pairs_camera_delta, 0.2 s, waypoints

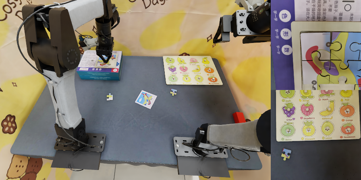R 302 -158 391, 3 9 100, 100 1 -3, 92. L -146 -163 627, -12 54 83, 3 -84 55, 45. Camera 558, -1 -54 -84

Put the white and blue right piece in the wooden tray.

R: position x=+0 y=+0 z=+0 | L: position x=+5 y=+0 z=+2 rotation rx=-0.7 ry=+0.4 rz=+0.6 grip=+1
